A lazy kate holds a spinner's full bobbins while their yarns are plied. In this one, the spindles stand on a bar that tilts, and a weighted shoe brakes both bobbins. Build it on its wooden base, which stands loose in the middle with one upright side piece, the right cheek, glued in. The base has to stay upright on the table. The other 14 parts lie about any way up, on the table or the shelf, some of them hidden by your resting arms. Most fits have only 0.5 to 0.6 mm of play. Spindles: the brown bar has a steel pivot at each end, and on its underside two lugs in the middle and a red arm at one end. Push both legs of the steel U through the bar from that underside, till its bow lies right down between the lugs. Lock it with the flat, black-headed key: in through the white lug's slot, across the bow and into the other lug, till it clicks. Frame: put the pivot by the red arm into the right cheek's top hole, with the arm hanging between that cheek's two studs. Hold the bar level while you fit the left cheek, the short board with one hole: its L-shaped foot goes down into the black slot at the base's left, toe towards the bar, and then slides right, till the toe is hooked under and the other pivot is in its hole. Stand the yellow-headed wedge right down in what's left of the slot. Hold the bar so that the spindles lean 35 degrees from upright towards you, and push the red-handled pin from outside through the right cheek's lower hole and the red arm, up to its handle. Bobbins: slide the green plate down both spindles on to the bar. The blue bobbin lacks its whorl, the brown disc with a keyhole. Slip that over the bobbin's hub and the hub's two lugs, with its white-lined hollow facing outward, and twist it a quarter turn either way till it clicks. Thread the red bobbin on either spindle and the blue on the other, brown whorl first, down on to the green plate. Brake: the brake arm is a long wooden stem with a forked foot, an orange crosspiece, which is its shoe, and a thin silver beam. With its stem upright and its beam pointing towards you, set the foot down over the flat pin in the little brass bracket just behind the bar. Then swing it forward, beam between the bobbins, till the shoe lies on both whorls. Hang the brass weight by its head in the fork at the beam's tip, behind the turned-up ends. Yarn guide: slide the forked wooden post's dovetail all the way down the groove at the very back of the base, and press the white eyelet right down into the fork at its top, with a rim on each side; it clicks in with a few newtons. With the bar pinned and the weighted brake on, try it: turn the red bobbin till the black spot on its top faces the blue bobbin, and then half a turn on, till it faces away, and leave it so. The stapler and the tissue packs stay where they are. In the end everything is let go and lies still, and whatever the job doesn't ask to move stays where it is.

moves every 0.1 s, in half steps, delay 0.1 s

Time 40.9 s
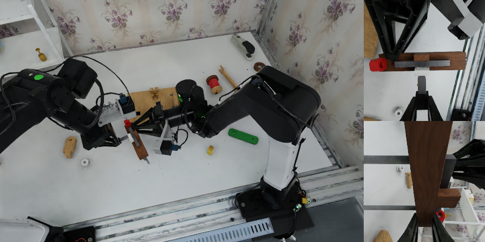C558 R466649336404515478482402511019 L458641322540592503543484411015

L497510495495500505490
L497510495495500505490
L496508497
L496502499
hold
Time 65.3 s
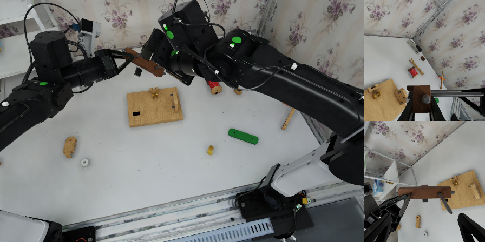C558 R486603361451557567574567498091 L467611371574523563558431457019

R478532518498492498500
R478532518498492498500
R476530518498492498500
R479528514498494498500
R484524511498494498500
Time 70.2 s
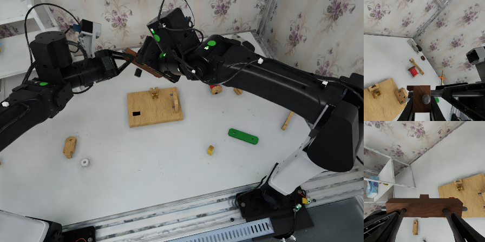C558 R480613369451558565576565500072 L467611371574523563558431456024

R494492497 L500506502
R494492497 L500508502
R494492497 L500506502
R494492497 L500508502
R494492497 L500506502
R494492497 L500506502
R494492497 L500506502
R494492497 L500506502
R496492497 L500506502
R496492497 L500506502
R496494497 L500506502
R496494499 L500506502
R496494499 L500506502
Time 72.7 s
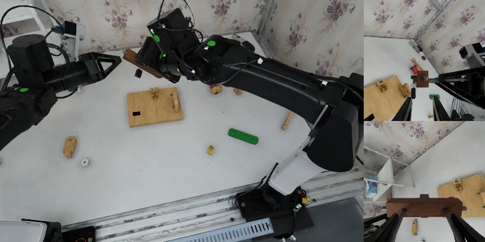C558 R479613369451558565577564500072 L458609365573523564560434455029

R480632498510492439490 L407554402509502549500
R485654501514490427490 L397560388513504560500
R492658500515490421490 L393570379514506566500
R498654502517490422490 L394576374513510568500
R506632503518492430490 L407578380510512565500
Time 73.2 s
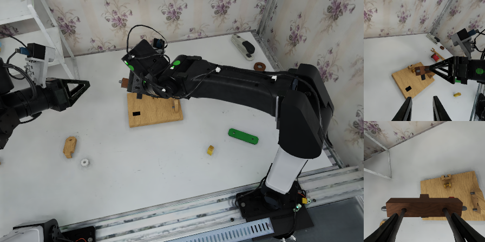C558 R472636367467570563593535510072 L437616349560536571579460453029

R509612504518494436490 L419578384507514560500
R521580506516496450490 L442566399503516549500
R529558510514498460490 L458556410502516541500
R529532510512500472490 L477544428501516529500
R527522507510500480490 L489534439500516520500
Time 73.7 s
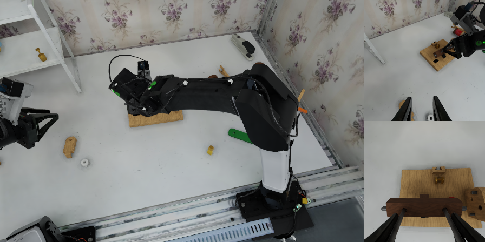C558 R471653367483573567598508517072 L417626331544551574587495451029

R526526503506502481490 L502522456498514512500
R526528501503502482490 L512516468497512504500
R526528501503502482490 L517510477496508499500
R525528499503502482490 L516506481496506497500
R523526498503502484490 L514506482497504495500
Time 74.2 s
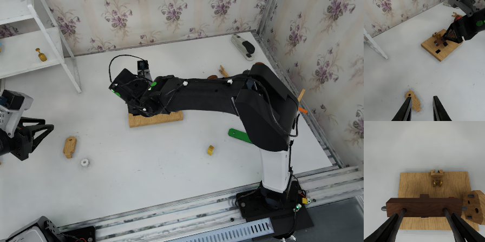C558 R472653367485572568598505517072 L416629328544553572585502447029

R515520499500502488490 L514506482497504495500
R509512498500500492490 L511504486497502493500
R503506496 L508502489497500495500
L505502495
hold
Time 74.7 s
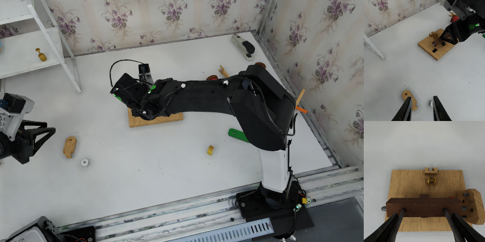C558 R474656367489572569599499516072 L418629326546554571584500446029

hold
hold
hold
hold
hold
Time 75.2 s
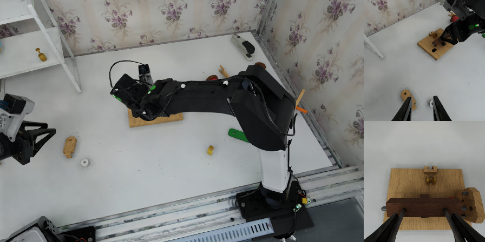C558 R475656367490572569599498516072 L418629326546554571584499446029

R500498502
R502496502501500504490
R504496503
R507498505
R507496505
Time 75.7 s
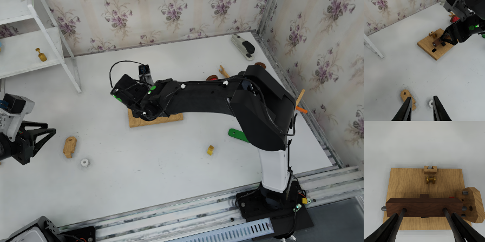C558 R475657367490572569599498516072 L418629326546554571584499446029

R507492505
R506490503
R506490503
R506490503
R506490503
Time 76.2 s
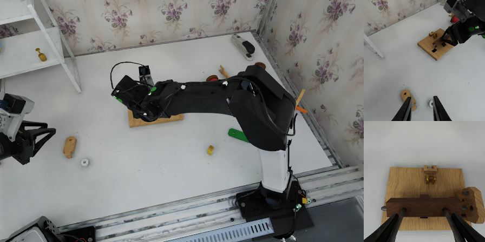C558 R475657367490572569599497517072 L418629326546553571584499446029

R506490503
R506490503
R504490503
R502490502
R498492500
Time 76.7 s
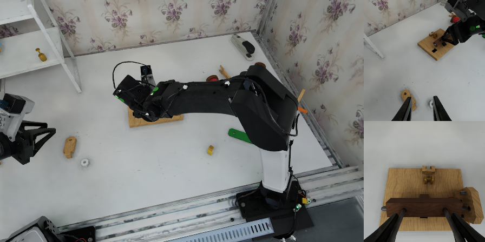C558 R476657368490572569599498516072 L418629326546553571584499446029

R496494497
R496496499
hold
hold
hold
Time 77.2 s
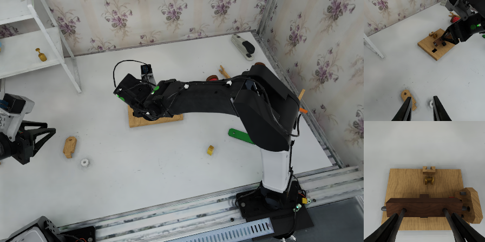C558 R476656367489572569599499517072 L418629326546553571584499446029

hold
R498498500
R498496498
R498496500
R498496500
R498496500
R498496500
R498496500
R498496500
hold
hold
R498496500
R498496500
R498496500
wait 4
R500498498
R502500500
R504500501
R507502503
R508502502
R508504502
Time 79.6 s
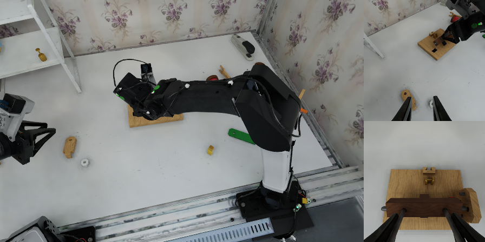C558 R476655367488571569599500517072 L418629326545554571585499447029

R510508502
R510512502
R510514502
R510514502
R510514502
R508514502
